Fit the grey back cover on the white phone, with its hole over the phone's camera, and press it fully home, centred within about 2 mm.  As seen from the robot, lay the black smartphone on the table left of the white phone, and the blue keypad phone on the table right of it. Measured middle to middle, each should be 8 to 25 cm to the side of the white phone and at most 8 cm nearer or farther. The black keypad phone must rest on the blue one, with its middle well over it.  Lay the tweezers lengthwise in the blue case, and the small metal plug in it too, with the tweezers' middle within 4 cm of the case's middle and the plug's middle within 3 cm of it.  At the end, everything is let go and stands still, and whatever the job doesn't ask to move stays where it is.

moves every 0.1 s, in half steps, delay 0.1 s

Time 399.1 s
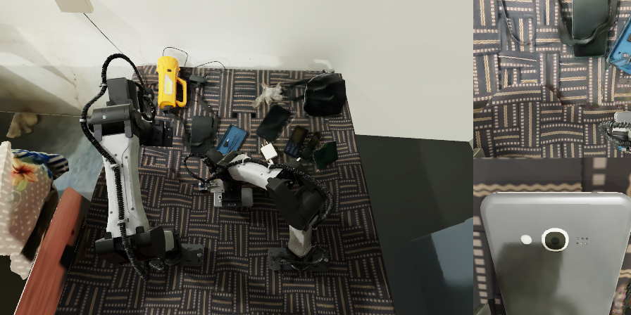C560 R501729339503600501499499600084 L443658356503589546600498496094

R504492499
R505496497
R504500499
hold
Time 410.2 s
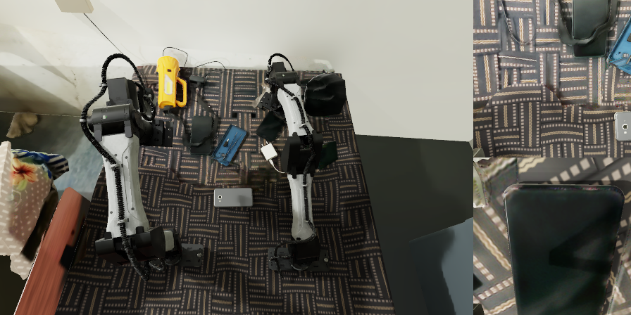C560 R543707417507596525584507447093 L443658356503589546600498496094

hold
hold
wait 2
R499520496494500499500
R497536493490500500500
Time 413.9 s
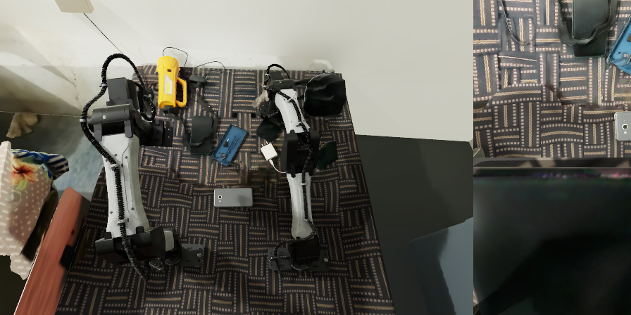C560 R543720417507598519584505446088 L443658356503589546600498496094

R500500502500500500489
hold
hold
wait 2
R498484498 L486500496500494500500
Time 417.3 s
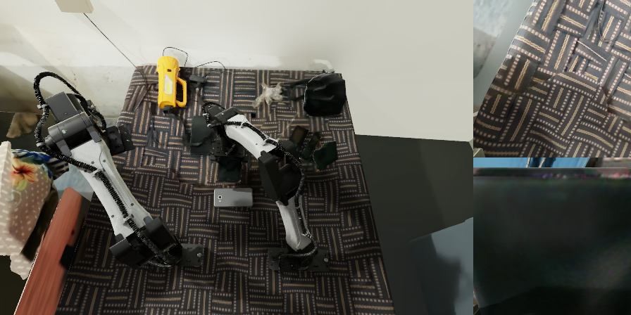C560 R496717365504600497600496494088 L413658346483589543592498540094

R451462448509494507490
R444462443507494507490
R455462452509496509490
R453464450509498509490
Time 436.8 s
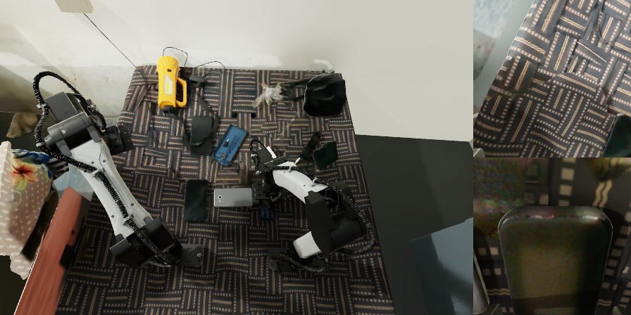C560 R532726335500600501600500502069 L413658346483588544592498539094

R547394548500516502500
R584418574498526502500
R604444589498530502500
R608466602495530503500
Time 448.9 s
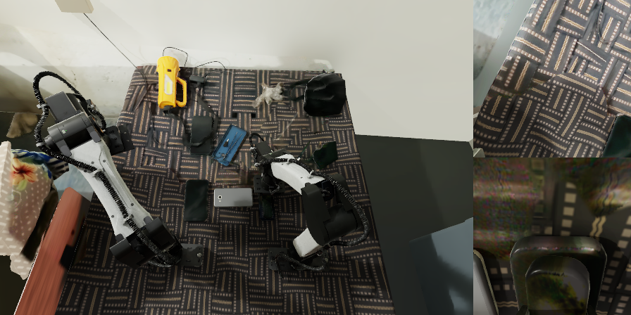C560 R532728340501600499600499501032 L413658346483588544592498539094

hold
hold
hold
R500502500500498500515
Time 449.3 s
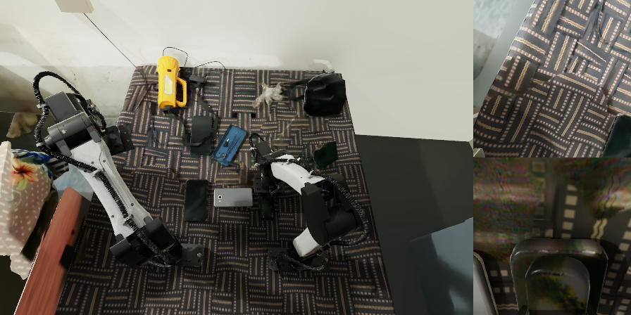C560 R532728340501600500600499502032 L413658346483588544592498539094

R500502498500498500515
R500502498500500500512
R500500498
hold
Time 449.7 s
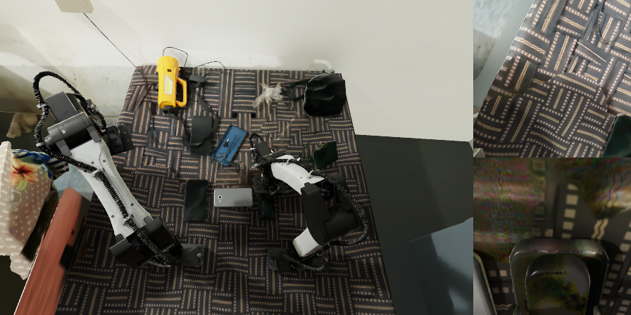C560 R532728340501600499600499502046 L413658346483588544592498539094

hold
R500484500
R500468500
R500440500
R500412502
R507378505506500501500
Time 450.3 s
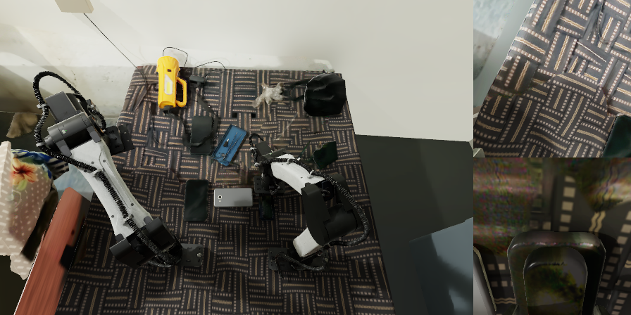C560 R532724340501600499600499502046 L413658346483588544592498539094

R518360499506500501500
R536364487506500499500
R545376481505500497500
R544404475503498496500
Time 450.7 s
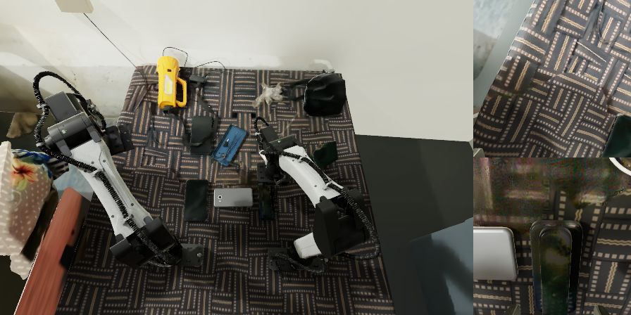C560 R534705343498600506600501501046 L413658346483588544592498539094

R540422478
R529448482
R518464487
R512474490
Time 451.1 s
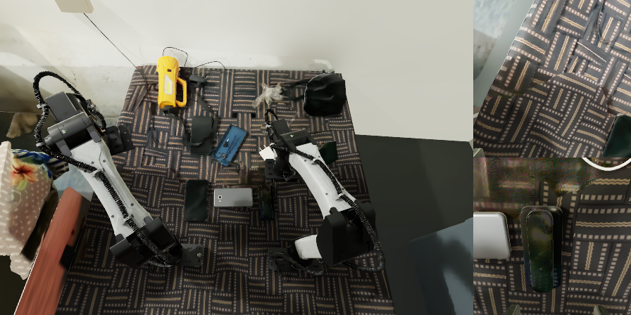C560 R538699341499600504600501502046 L413658346483588544592498539094

R509474495
R509474497
R506474499506500499500
R506478499506500499500
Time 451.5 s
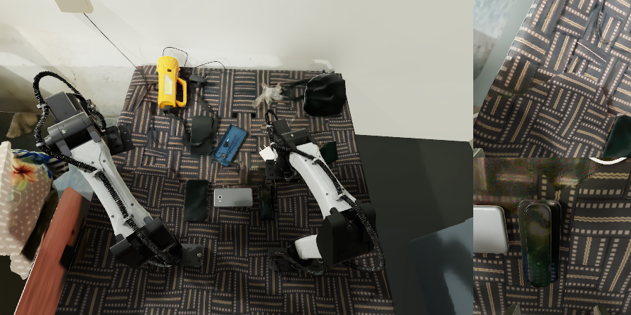C560 R538697340499600504600501503046 L413658346483588544592498539094

R506484501
R506494501
R504500503
hold
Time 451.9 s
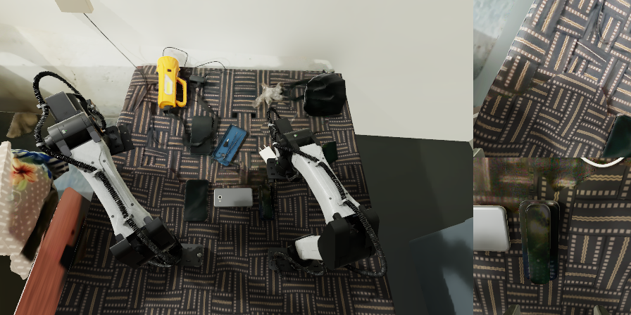C560 R539695340500600506600500503046 L413658346483588544592498539094

hold
hold
hold
hold
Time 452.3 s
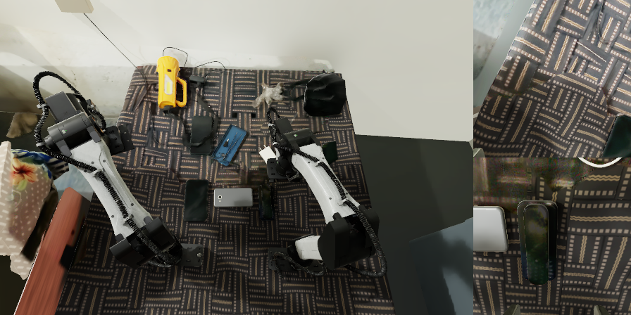C560 R539695340500600506600500503046 L413658346483588544592498539094

hold
hold
hold
hold
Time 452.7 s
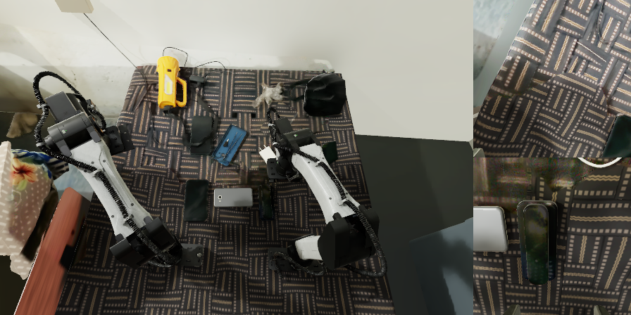C560 R539695340500600506600500503046 L413658346483588544592498539094

hold
hold
hold
hold
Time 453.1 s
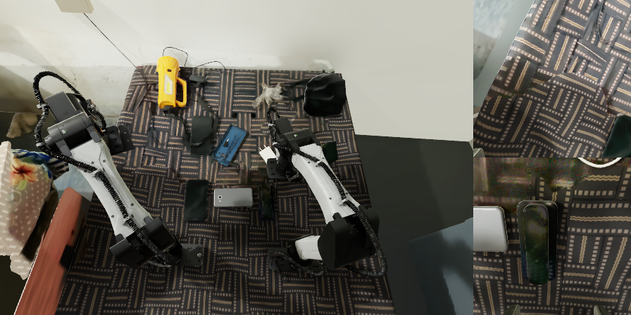C560 R539695340500600506600500503046 L413658346483588544592498539094

hold
hold
hold
hold
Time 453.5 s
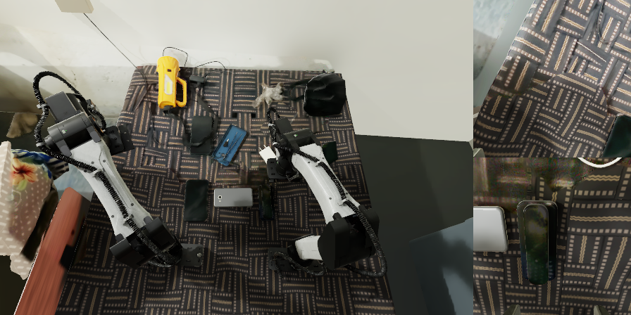C560 R539695340500600506600500503046 L413658346483588544592498539094

done
